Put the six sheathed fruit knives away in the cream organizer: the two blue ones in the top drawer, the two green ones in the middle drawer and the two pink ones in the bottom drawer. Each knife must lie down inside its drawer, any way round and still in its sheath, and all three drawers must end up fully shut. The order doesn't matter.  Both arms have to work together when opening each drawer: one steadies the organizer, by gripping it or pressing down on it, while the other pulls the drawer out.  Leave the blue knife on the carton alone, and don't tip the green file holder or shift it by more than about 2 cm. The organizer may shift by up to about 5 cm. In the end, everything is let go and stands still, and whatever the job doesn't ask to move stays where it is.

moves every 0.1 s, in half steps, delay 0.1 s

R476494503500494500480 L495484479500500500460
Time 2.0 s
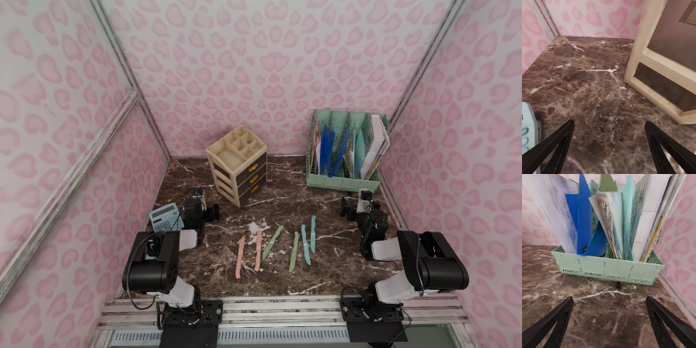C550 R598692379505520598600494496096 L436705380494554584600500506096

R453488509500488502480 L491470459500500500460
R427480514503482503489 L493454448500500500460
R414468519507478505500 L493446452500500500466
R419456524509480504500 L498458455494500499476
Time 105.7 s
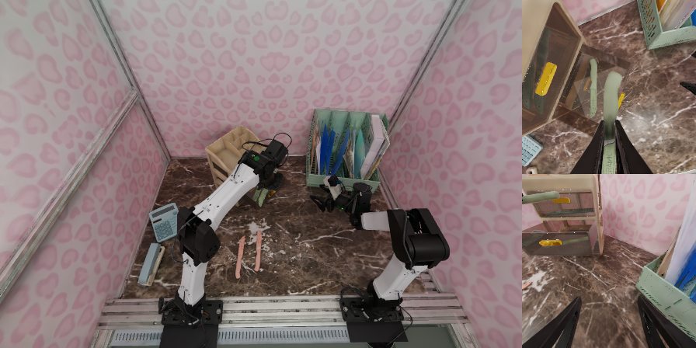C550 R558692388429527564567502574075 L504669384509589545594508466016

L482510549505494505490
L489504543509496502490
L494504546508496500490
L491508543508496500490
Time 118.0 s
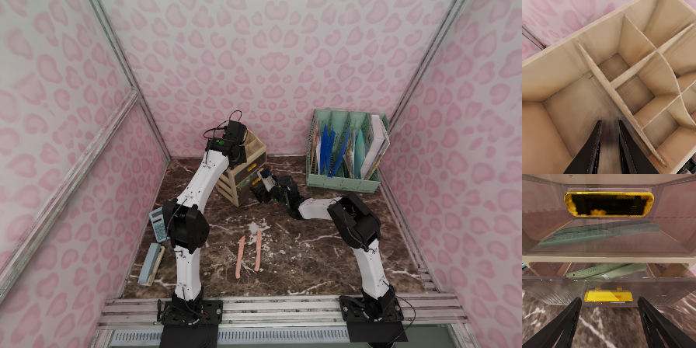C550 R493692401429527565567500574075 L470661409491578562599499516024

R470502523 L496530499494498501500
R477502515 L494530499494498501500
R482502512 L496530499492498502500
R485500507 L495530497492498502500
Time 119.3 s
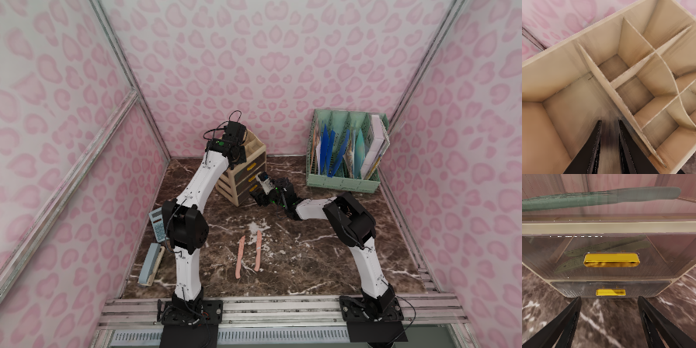C550 R494701399431536563568501573075 L469661409491577563599498517023

R504498501513500511500 L495530495490498502500
R501514504510502510500 L495530495490498502500
R501530504506502507500 L495530495490500502500
R494538508 L495530495490500502500
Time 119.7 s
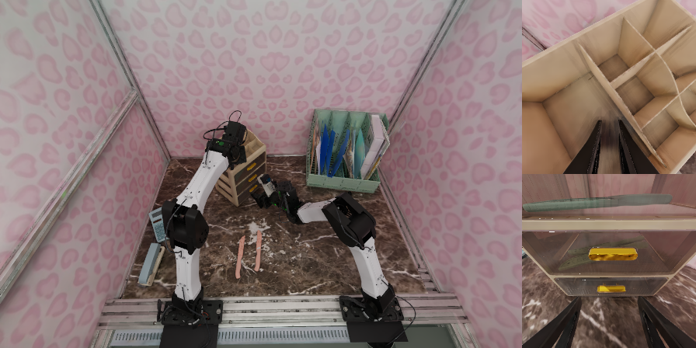C550 R494703398430529565568500573075 L469661409491577563599498517023

R490528512 L497530495490500502500
R485512518 L495530495490498502500
R485494518505500505500 L495530495490498502500
R485488516505500505500 L495530495490498502500
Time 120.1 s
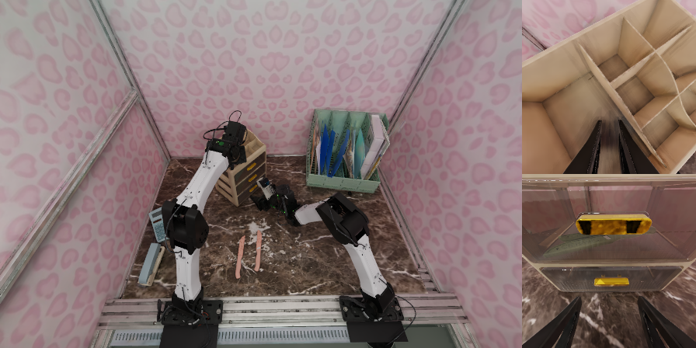C550 R493708400430531565568501573075 L469661409491577563599498517023

R485490514 L497530495490500502500
R483494516 L497530495490500502500
R483498514 L495530495490498502500
R484502512 L495530495490498502500
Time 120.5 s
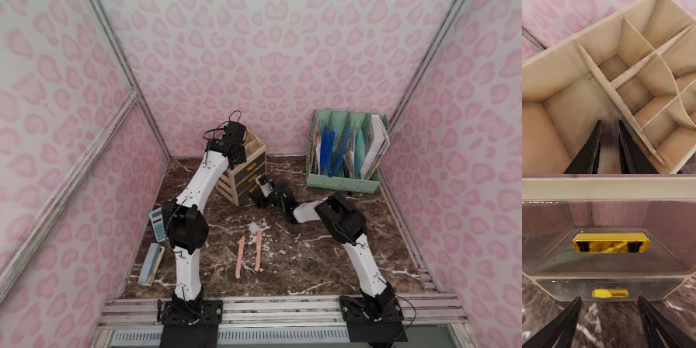C550 R491706402429528565568500573075 L469661409491577563599498517023

R487506507 L495530495490498502500
R492508502 L497530495490500502500
R494510499 L497530495490500502500
R496508499 L495530495490500502500
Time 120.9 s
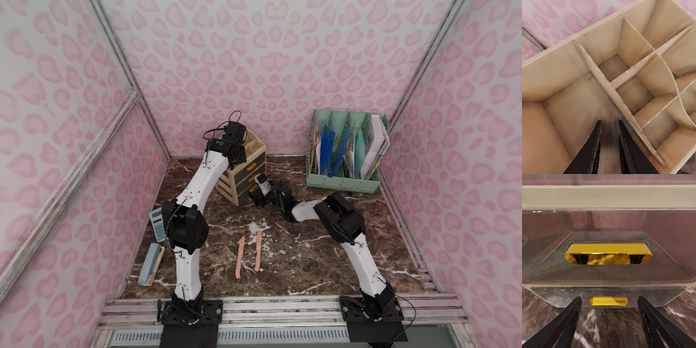C550 R490705403429528565568500573075 L469661409491577563599498517023

R493508497 L495530495490498502500
R494508499 L495530495490498502500
R496506499 L495530495490498502500
R498504498 L497530495490500502500
L497530495490500502500
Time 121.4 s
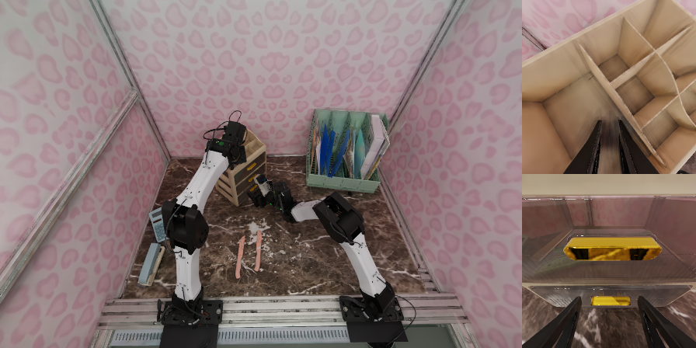C550 R490707403429528565568500574075 L469661409491577563599498517023

L495530495490500502500
L495530495490498502500
R497500505 L495530495490498502500
R495500507 L495528495490498502500
R495500507 L495530495490500502500
L497530495490500502500
L497530495490500502500
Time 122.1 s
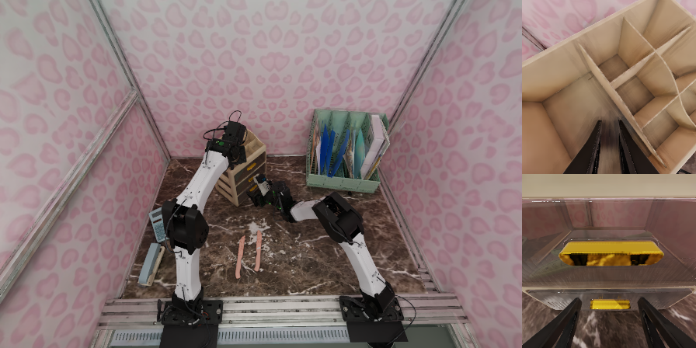C550 R489706404429528565568501573075 L469661409491577563599498517023

L495530495490498502500
L495530495490500502500
L495530495490500502500
L497530495490500502500
L496530493490500502500
R500502500500500500460 L496530493490500502500
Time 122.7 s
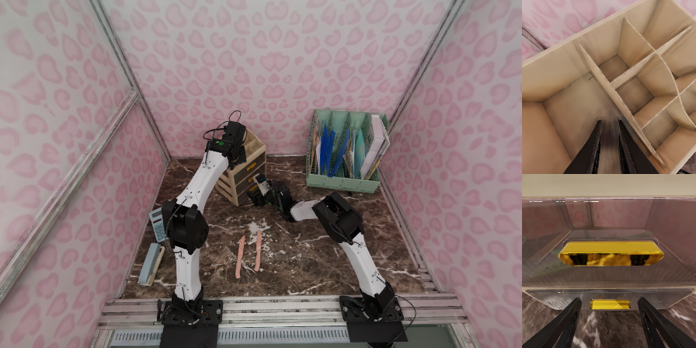C550 R489706404429528565568501573075 L469661409491577563599498517023

R502502500500500500460 L496530493490500502500
R500500500500500500460 L496530493488500503500
R500498498500500500460 L496530493488500503500
R500498500500500500460 L496530493488500503500
